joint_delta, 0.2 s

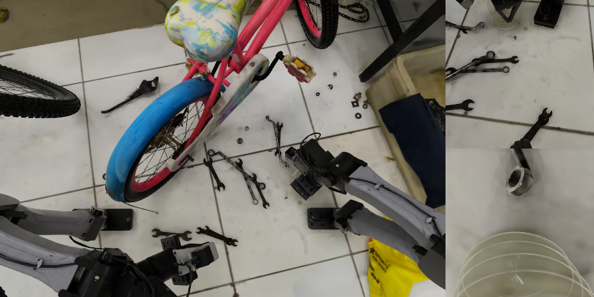R joints 39 69 36 -57 1 -3, 127 -285 46, 0 0 -100, 66 -75 0, 87. L joints -113 73 66 -40 -31 -30, -47 38 243, 26 -73 -63, -94 -33 -1, 0. Camera 51 1 874, 21 -1 -98, 0 -100 1

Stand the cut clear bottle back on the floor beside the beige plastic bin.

R474464628338500470494
